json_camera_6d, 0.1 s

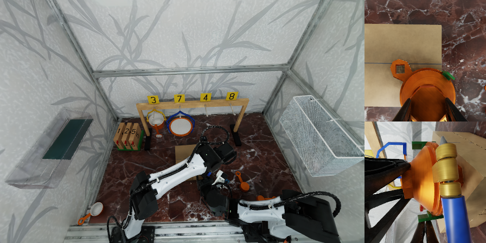R 77 252 734, -38 -56 73, 10 76 64, 0. L 108 197 746, -2 20 98, 99 -11 4, 42. Camera 869, -3 -65 -76
{"right": {"position": [0.077, 0.252, 0.734], "rotation": [0.918, -0.319, 0.235, 0.102, 0.764, 0.637], "gripper": 0.000}, "left": {"position": [0.108, 0.197, 0.746], "rotation": [-0.116, -0.974, 0.194, 0.993, -0.110, 0.040], "gripper": 0.042}}

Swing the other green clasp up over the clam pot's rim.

{"right": {"position": [0.081, 0.260, 0.726], "rotation": [0.922, -0.313, 0.228, 0.101, 0.763, 0.638], "gripper": 0.000}, "left": {"position": [0.108, 0.199, 0.747], "rotation": [-0.112, -0.973, 0.204, 0.994, -0.107, 0.035], "gripper": 0.000}}
